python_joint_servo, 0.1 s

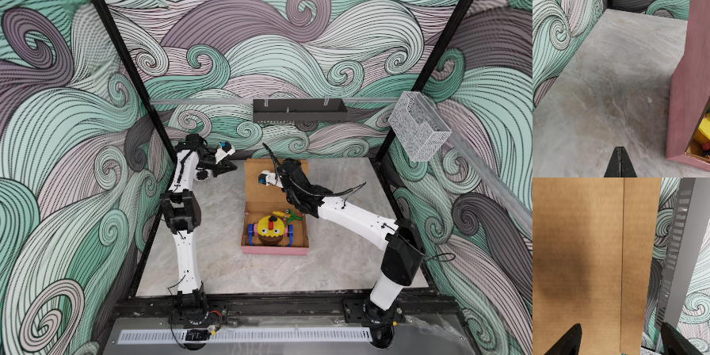R joints 46 101 86 -12 42 -72, 428 -22 289, 94 1 -33, 33 1 94, 65. L joints 5 138 139 -77 59 71, 509 202 206, 19 -84 -50, -97 -25 4, 0. Camera -128 62 890, 65 0 -76, -1 -100 -1
right.servo_j([0.803, 1.760, 1.503, -0.211, 0.731, -1.253])
right.gripper.move(0.065)
left.servo_j([0.094, 2.401, 2.419, -1.347, 1.028, 1.242])
left.gripper.move(0.000)

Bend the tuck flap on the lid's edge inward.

right.servo_j([0.779, 1.784, 1.491, -0.156, 0.753, -1.279])
right.gripper.move(0.066)
left.servo_j([0.095, 2.382, 2.391, -1.328, 1.025, 1.234])
